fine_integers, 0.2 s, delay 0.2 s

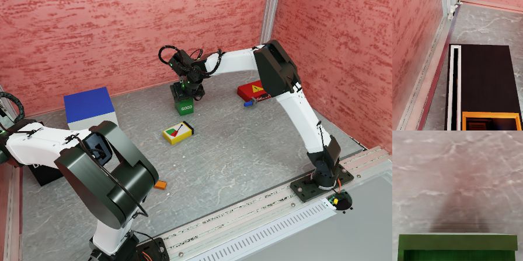R 524 -63 72, 60 -1 -80, -2 -100 0, 77. L 333 479 224, 84 17 -52, 20 -98 0, 40. Camera -322 261 701, 68 -30 -67, -41 -91 -1
52376,-6278,7204,29712,-269,9957,7718,33302,47940,22390,-26374,-2605,-14907,4021

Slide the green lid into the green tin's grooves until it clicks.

51720,-6475,9002,29660,-295,9411,7800,33292,47928,22396,-26378,-2605,-14905,4074
